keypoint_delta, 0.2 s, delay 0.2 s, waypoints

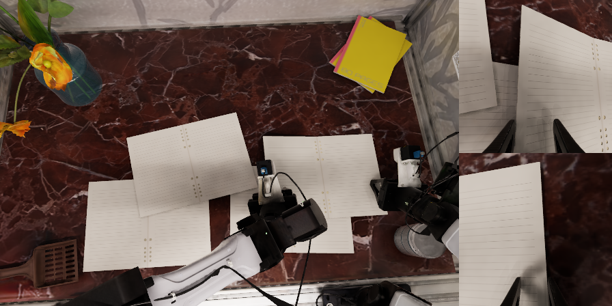R 385 741 134, -16 85 50, 98 18 1, 29. L 122 715 108, 21 78 59, 94 -32 9, 41. Camera 758, 2 96 28, 100 -2 0

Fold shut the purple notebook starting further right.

R493502497496500496487501498 L507451497521468514541488511
